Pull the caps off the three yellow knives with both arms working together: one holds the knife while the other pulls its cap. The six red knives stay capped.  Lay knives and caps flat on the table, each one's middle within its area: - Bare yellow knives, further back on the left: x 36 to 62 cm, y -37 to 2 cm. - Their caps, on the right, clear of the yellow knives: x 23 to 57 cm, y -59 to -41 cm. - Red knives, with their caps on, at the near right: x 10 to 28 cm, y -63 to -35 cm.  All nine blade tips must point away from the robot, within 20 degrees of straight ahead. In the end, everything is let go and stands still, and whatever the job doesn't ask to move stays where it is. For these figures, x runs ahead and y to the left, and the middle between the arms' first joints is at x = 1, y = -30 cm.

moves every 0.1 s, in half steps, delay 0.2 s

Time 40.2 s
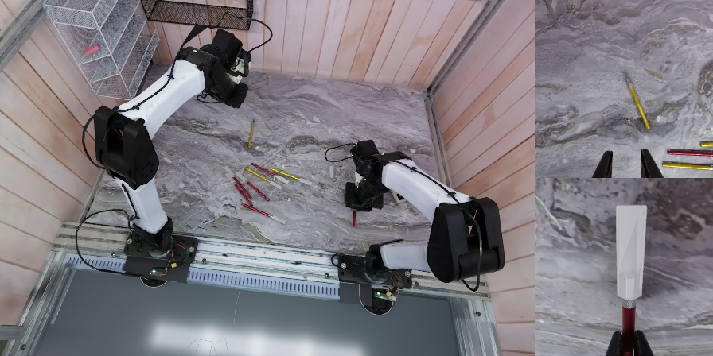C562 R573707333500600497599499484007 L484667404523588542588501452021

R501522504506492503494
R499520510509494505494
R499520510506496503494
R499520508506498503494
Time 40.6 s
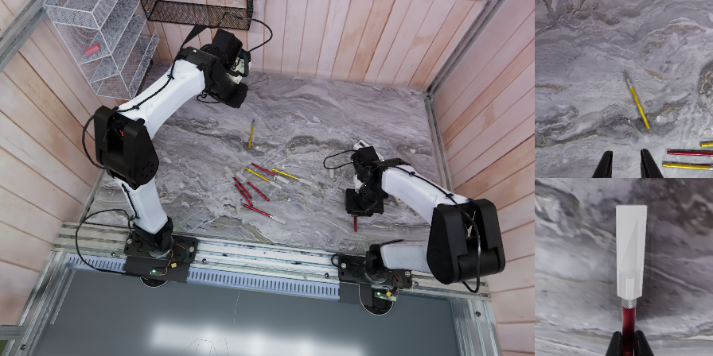C562 R574712331501600497599499488007 L484667404523588542588501452021

R497516508506498503494
R497516506506498503494
R497516506504498503494
R498516502
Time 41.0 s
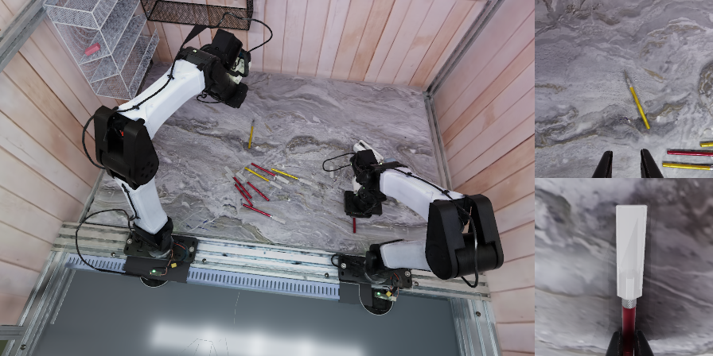C562 R574715332501600498599499488007 L484667404523588542588501452021

R498516498
R497516496
R497514496
R497514496
R497514496
R497514496
R497514496
R497514496
R497508496
R497502496
R497500496501498504514
R497498496501498504508
R498496498501498504513
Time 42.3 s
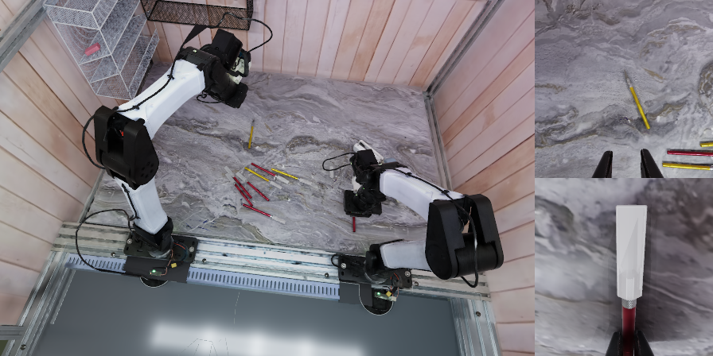C562 R574715332501600499599499488008 L484667404523588542588501452021

R494494501501498506505
R494484501501498506500
R492476501501498508500
R490454501503498508500
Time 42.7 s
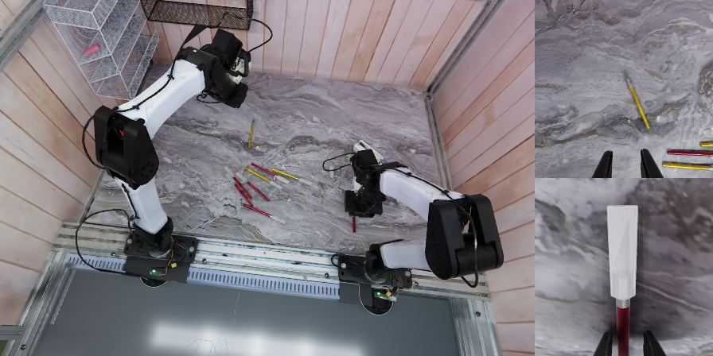C562 R575715332503600499599497489020 L484667404523588542588501452021

R487436506505496507500
R461432513505488507500
R437442514503480508500
R417462513499472506500
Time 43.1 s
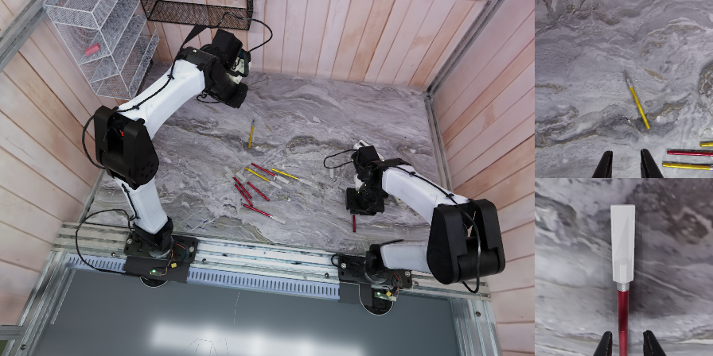C562 R574708333502600500600498490020 L484667404523588542588501452021

R413480514497472504500
R415488515497474506500
R414488520499474506512
R410484524503474508512
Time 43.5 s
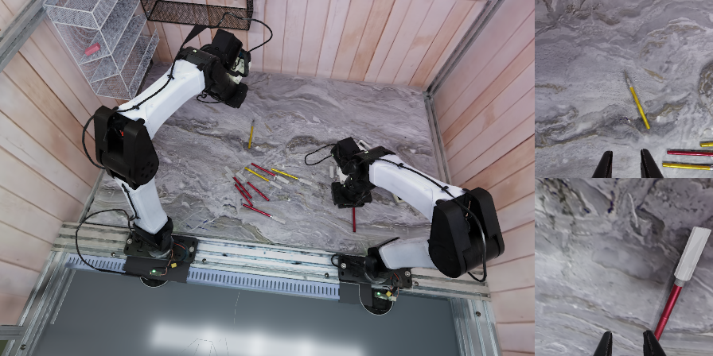C562 R561705336503600498599497510020 L484667404523588542588501452021

R409484526503474510507
R409484526503474510500
R407486527501472510500
R407486527501472510500
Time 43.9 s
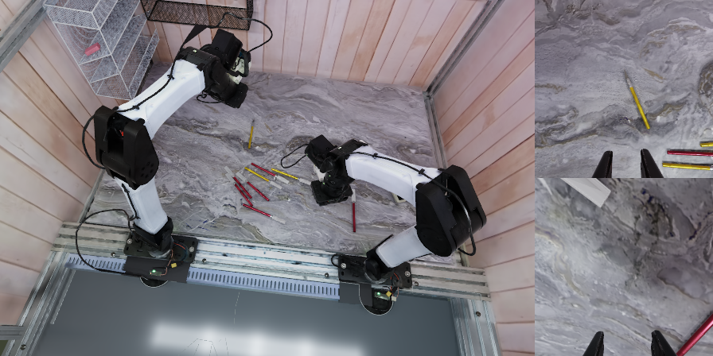C562 R548704339504600498597497525031 L484667404523588542588501452021

R406486525501470510500
R406486523501466508500
R410486522499466508500
R410486520499466506500
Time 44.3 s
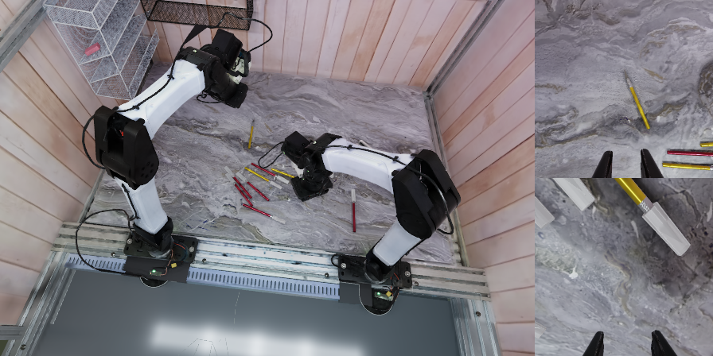C562 R534704343503600500592497540031 L484667404523588542588501452021

R414486518497464506500
R415486515497464504500
R419488513497464504500
R429490510497468504500
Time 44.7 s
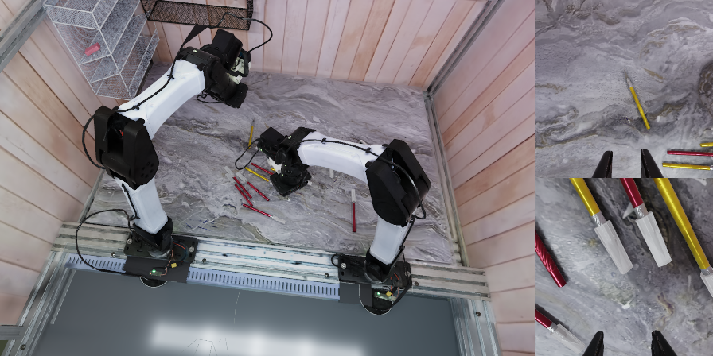C562 R519704348502600501584498555031 L484667404523588542588501452021

R438490506497472504500
R450490505494476503500
R468488500494482503500
R475496497494486503500
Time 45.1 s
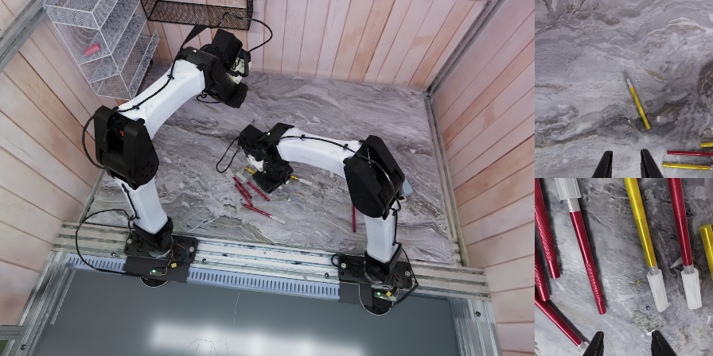C562 R508704350502600501575498566031 L484667404523588542588501452021

R481502494494488503500
R475504497497488504500
R473504498497488506500
R474502499497490506500
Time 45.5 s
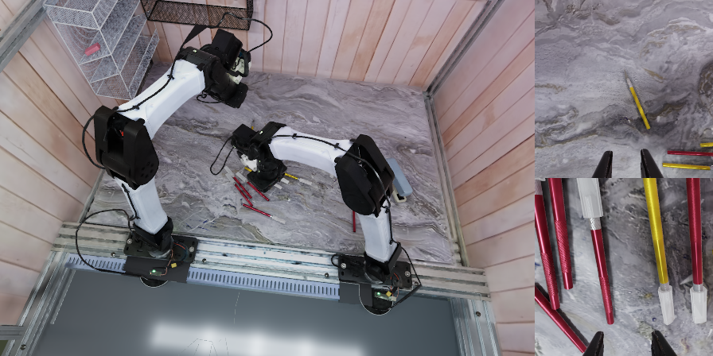C562 R506706351503600500572498569031 L484667404523588542588501452021

R476502503499492508500
R480504503499494508500
R484504500499494508500
R486502498497496506500
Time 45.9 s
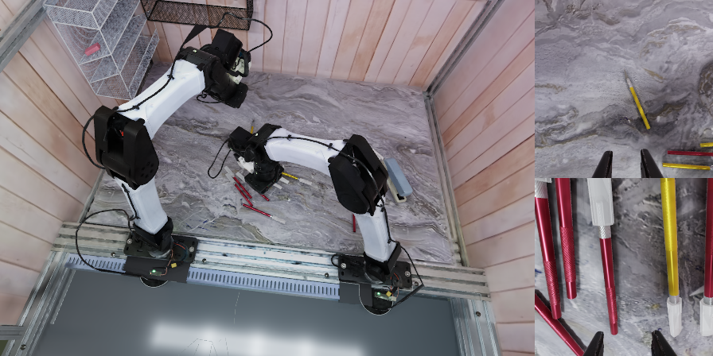C562 R505707351503600500570498571031 L484667404523588542588501452021

R488502498497496506500
R489502495497496506500
R489498495497496506500
R489496495497496506500
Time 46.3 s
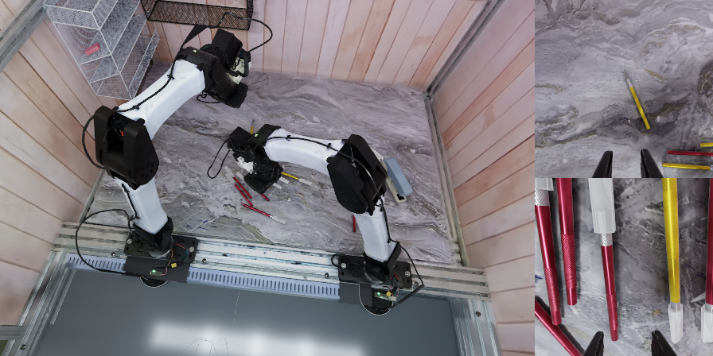C562 R504708351503600501570498572031 L484667404523588542588501452021

R491496493497496504500
R491496495497496504500
R491496495497496504500
R491496495497496504500
R491496495497496504500
R491496495497496504500
R493496495497498504500
R494496497
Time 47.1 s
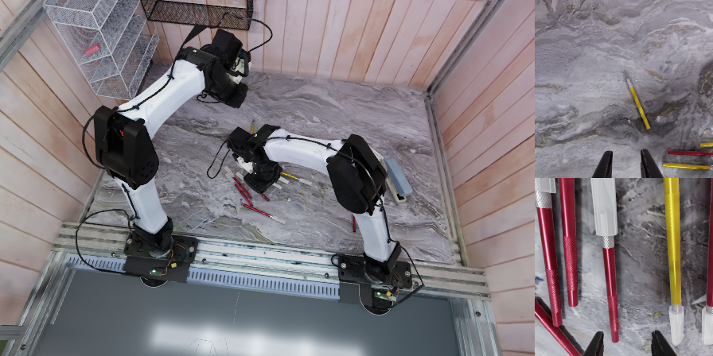C562 R504708351502600500569498572031 L484667404523588542588501452021

R496496499
R496496499
R496496501
R496496501
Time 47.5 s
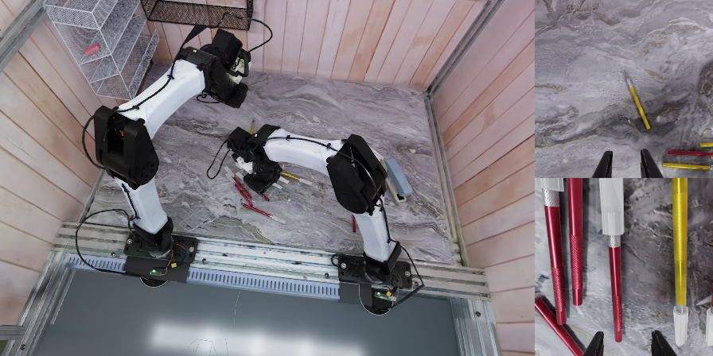C562 R503708350501600499569500572031 L484667404523588542588501452021

R496496501
R496496501
R496496501
R496496501
R498496500
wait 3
R496502499
R492506497
R491508495
R489512495
R487514496
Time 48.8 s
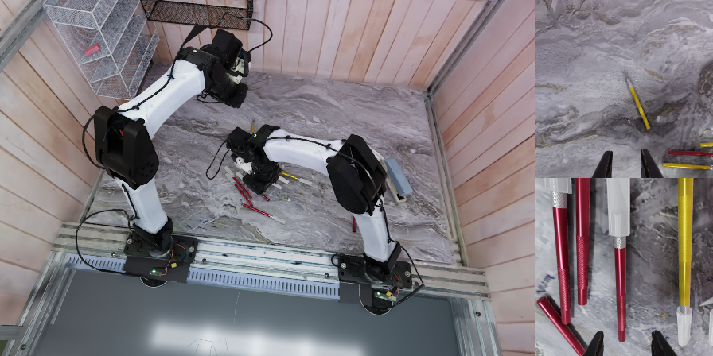C562 R502708350501600499568500573031 L484667404523588542588501452021

R488514498
R490518499
R492518501
R494520503
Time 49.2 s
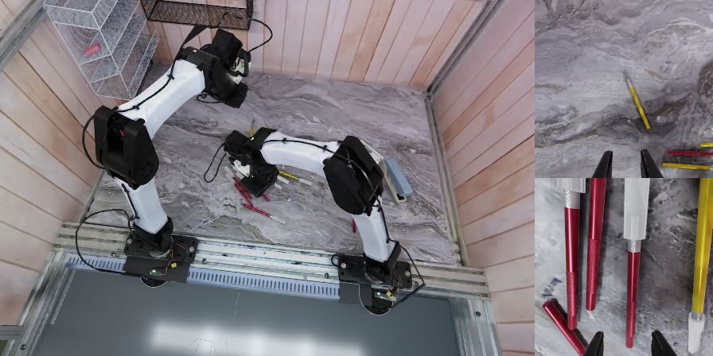C562 R501710349501600499567500574031 L484667404523588542588501452021

R498522502
R500526500
R504530497
R507532495
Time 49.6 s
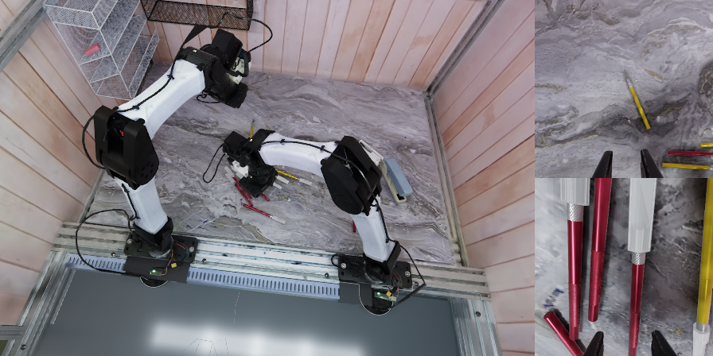C562 R499711350500600500568500574031 L484667404523588542588501452021

R507534495
R507532495
R506532497
R508532497
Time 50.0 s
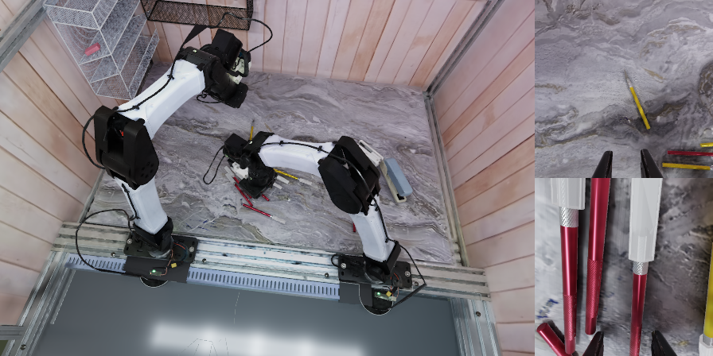C562 R499714350500600500568500574031 L484667404523588542588501452021

R508532497
R500500500500500500500
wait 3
R498500502500500502469
R498500502500500502469
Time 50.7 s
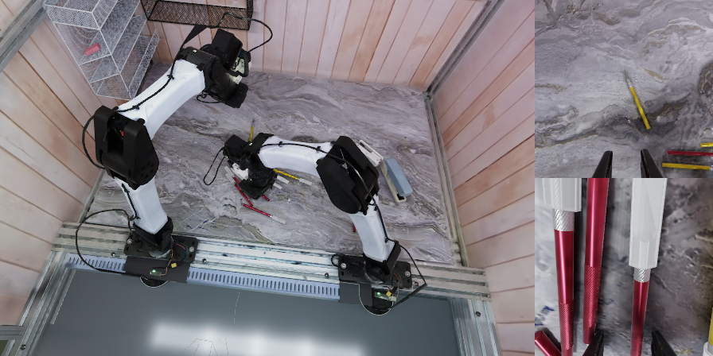C562 R499715350500600500568500574031 L484667404523588542588501452021

R498500502500500502487
R498500502502500500494
R498502502502500500494
R498500502502500500494
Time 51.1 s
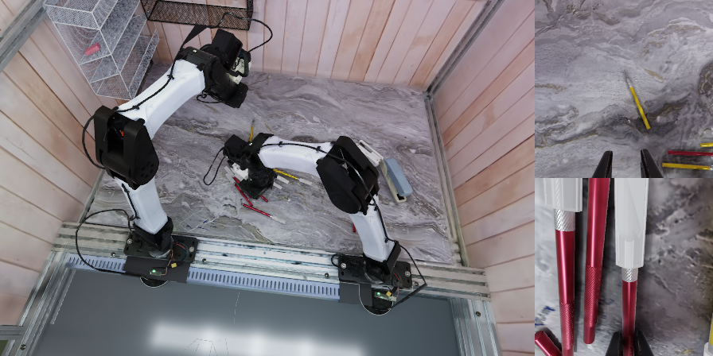C562 R499715349500600500568501574007 L484667404523588542588501452021

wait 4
R498492502
R500482502
R500460502
R504440499
R516428496500506500494
R529424490498510500494
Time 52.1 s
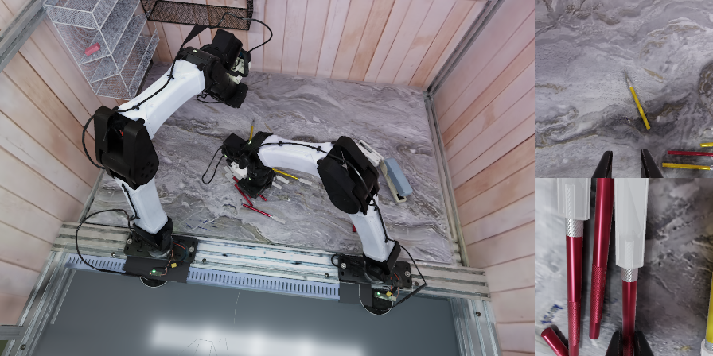C562 R498712350499600500567501574007 L484667404523588542588501452021

R560436478498520498494
R581448475500530500494
R579466475500530500494
R582482479500536500494
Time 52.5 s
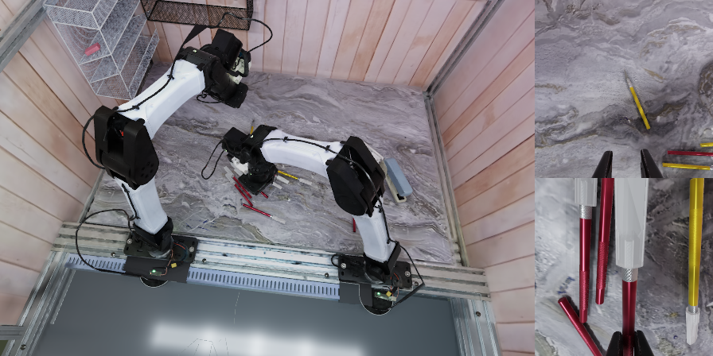C562 R502704347499600500571501571007 L484667404523588542588501452021

R578492483502538502494
R580496479502538502494
R582492481504540503494
R580490483505542505494
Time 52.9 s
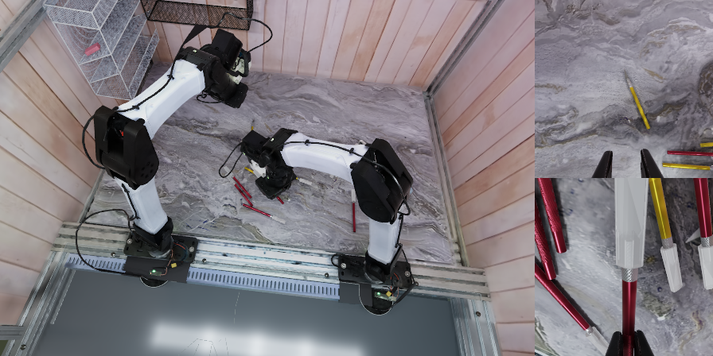C562 R516704343502600498581500559007 L484667404523588542588501452021

R577492484504540503494
R578494483504540503494
R580498481504542503494
R580500479502540502494
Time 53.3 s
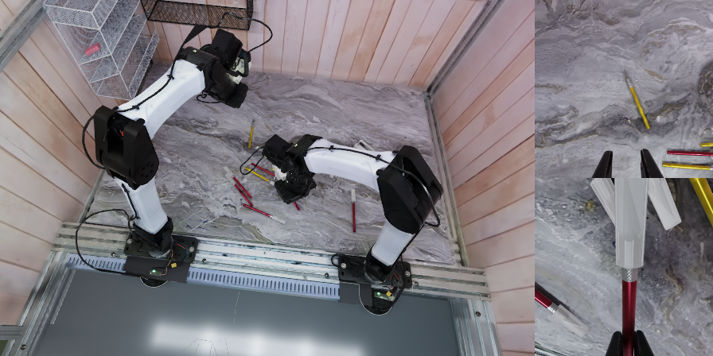C562 R528704339500600498590500543007 L484667404523588542588501452021

R582498479502540502494
R582500477502540502494
R581502475502538502494
R583502473502538502494
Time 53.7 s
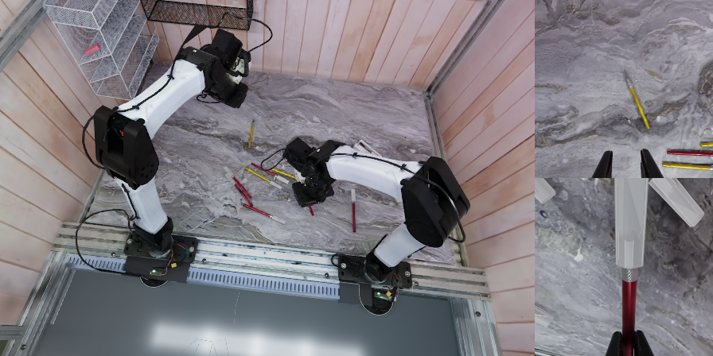C562 R540704336500600499597500525007 L484667404523588542588501452021

R583504473502538502494
R579506473502536500494
R579512471500536500494
R575516472500532500494
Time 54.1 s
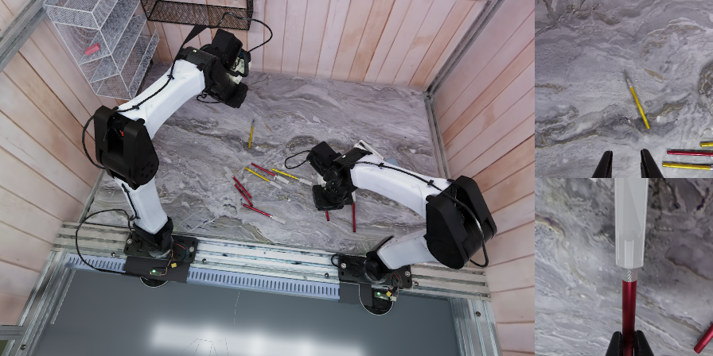C562 R553705333499600500600501506007 L484667404523588542588501452021

R561516474498526498494
R538526481500516500494
R522534487500510500494
R517534488500506500494
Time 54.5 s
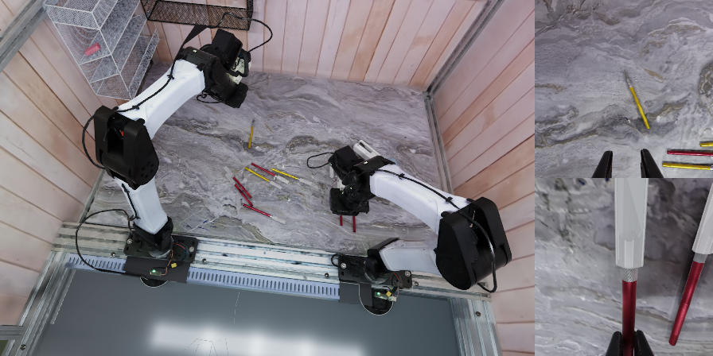C562 R562707330499600500600501491007 L484667404523588542588501452021

R511530494
R506528499
R506528497
R507526495
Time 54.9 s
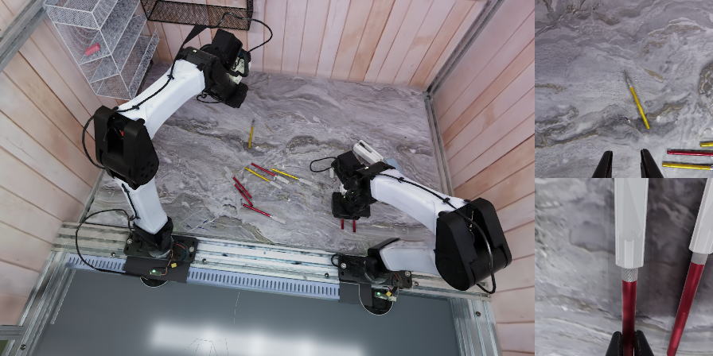C562 R564711329499600500599501490007 L484667404523588542588501452021

R507524495
R507524495
R507526495
R507520493
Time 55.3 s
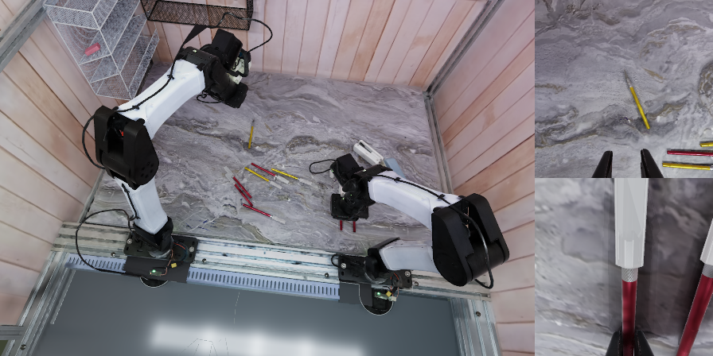C562 R564715329499600500599501490007 L484667404523588542588501452021

R509518491
R509518491
R509518491
R509518491
R509518491
R509518491
R509518491
R509518491
R509512491
R509504491
R509504491498502498514
R509502491498502498508
R509500493498502498513
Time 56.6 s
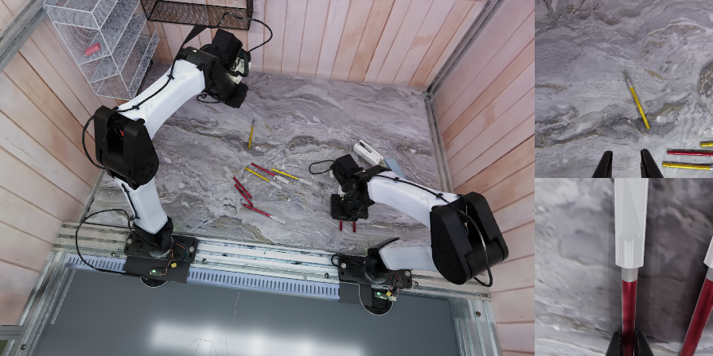C562 R563715329498600500599502490008 L484667404523588542588501452021

R509496493498502498505
R509488493 L501504496500506500506
R509478493 L503508492502512498506
R510452497 L506518481504526497500
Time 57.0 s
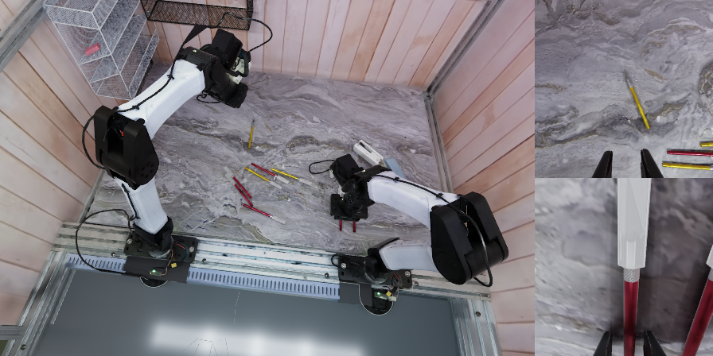C562 R563715329498600500599502490020 L484667404523588542588501452024

R508430499 L511522474505538495500
R511414507502502500520 L515520474509546493500
R515412506498502498520 L519518475511550490500
R518430500494502497511 L520512483511544490500
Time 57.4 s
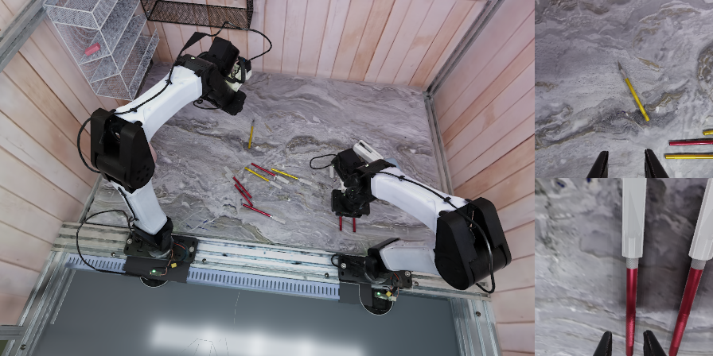C562 R563706332497600502599503489029 L483672400528588538581500441026

R520446495491500495500 L524514481511548490500
R519456491491500495500 L525518476511552488500
R517472490491500495500 L524524469511558488500
R513486488494500497500 L524526465510560487500
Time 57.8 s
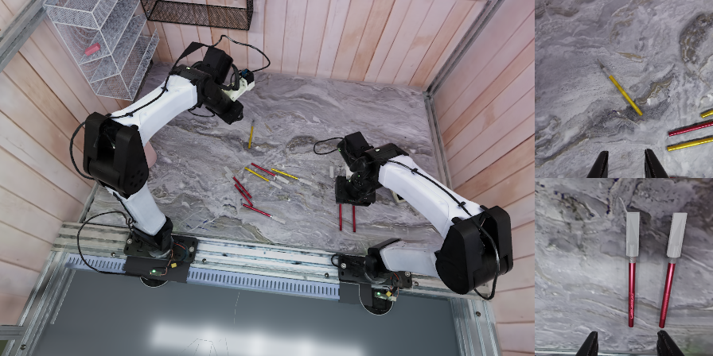C562 R563695335497600503599503489039 L485676396538587533566499425026

R512496486494500497500 L525522464510562485500
R511498488 L525522462510564485500
R509498491 L527522462510564483500
R509498493 L527526460508566483500
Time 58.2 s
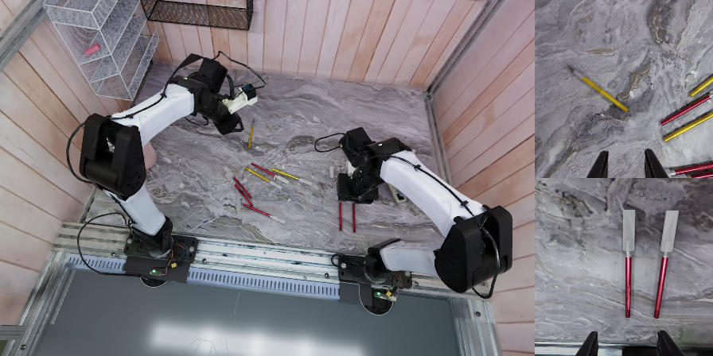C562 R564693334498600501599502489039 L486682390549584522544498410026

R509498495 L524530456506566483500
R507498495 L524538454502566486500
R507498495 L521548449498564486500
R507498495 L519552443494564487500
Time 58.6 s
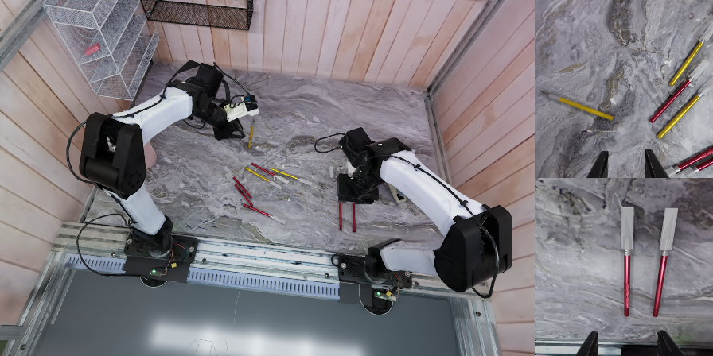C562 R564693334498600500599502489039 L488684385559580511517501401026

R507498495 L516550441492564487500
R507498495 L514548440492564487500
R507498495 L514544440490564485500
R505498495 L515536444492562485500
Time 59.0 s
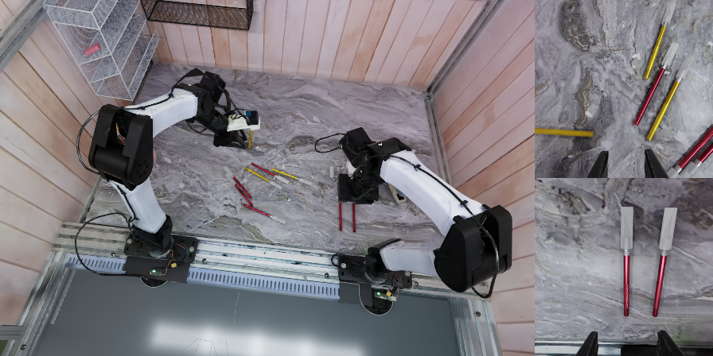C562 R564693334498600500599502489039 L490692379562578492488500401026

R504498497 L517532447492560483500
L515530446490556485500
L514520452490544487500
L511518458488532489500
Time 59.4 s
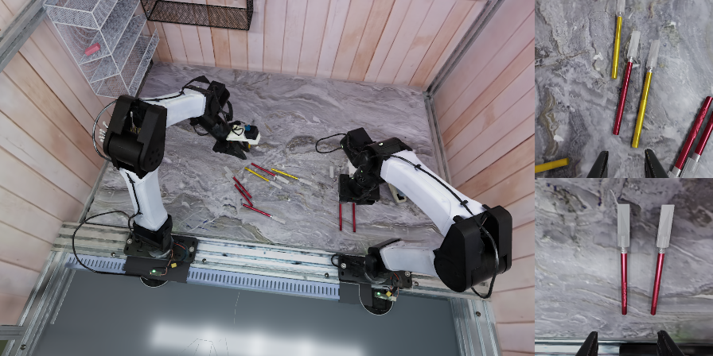C562 R565693334499600499599501489039 L490699374560576475461501408026

L511516464488524489500
L512520468487520492500
L512520470487516494500
L512516472487512494500
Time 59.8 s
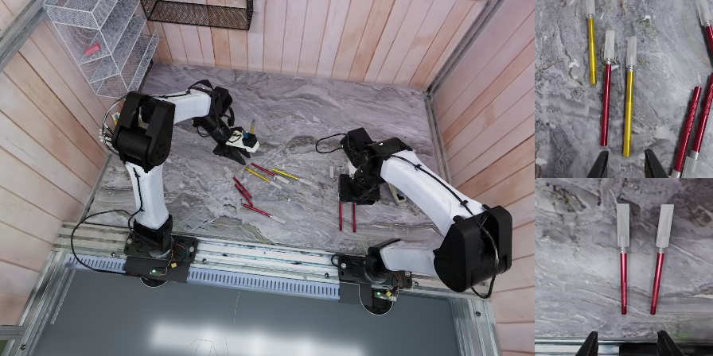C562 R565693334499600499599501489039 L490702372558575468450502414026

L513514476487510494500
L511518476487506494500
L511520478485506496500
L511516478487504496500
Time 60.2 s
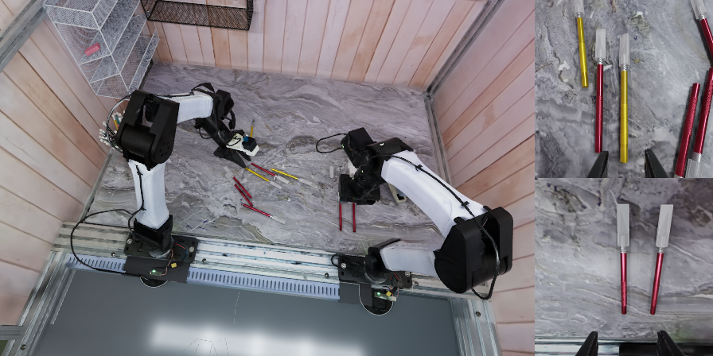C562 R565693333498600500599502489039 L491704371557574466446502416026

L509512477485504496500
L509508477487504496500
L509508477485504496500
L509508477485502496500
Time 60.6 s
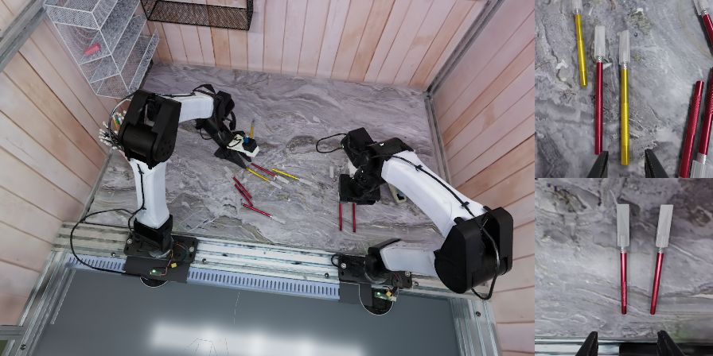C562 R565693333498600500599502489039 L491705371557574466446503416026

L509508477485502496500
L509508477485502496500
L509508475485502496500
L507508475485502496500
L507508475485502496500
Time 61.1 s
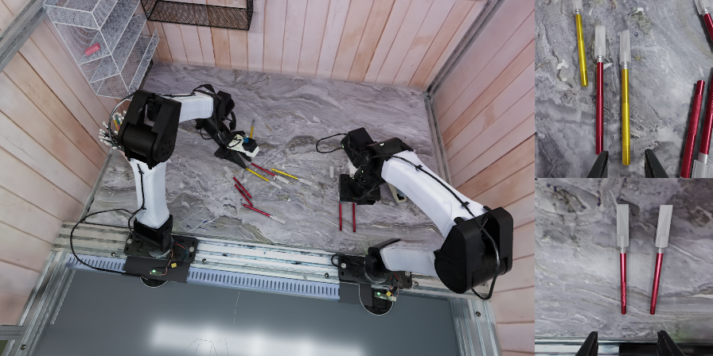C562 R565693334499600500599501489039 L491705371558574466446504416026

L506508473483502496500
L506508473483502496500
L506508473483502496500
L506508473483502496500
L506508473483502496500
L505508475486502498500
L503504479490502499500
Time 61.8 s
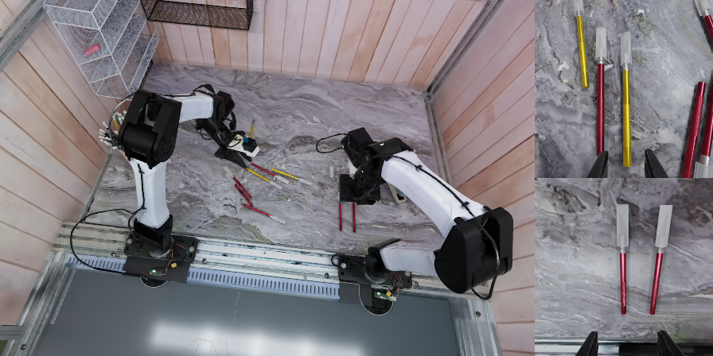C562 R565693334499600500599501489039 L492706371559573465446503416026

L502500488494502501500
L501498492
L499498494
L499500496
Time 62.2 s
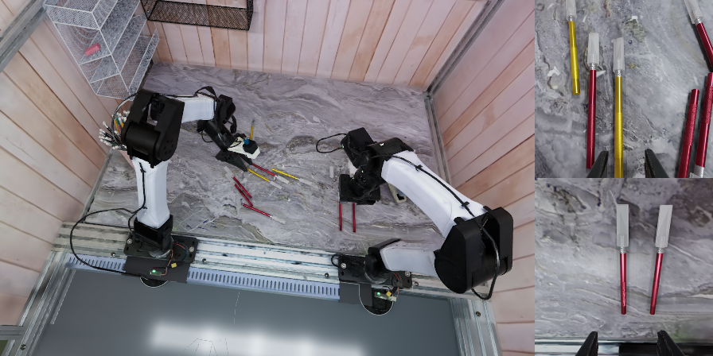C562 R565693334499600500599501489039 L492706369559571462445500416026

L499500496
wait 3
L503504496
L508510497
L510514499498498500500
L512516500
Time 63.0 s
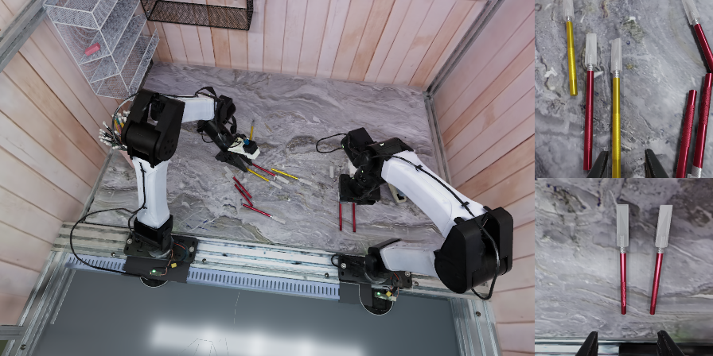C562 R565693334499600500599501489039 L492707368558571461445499417026

L513516504
L513514504
L509510505
L505506505
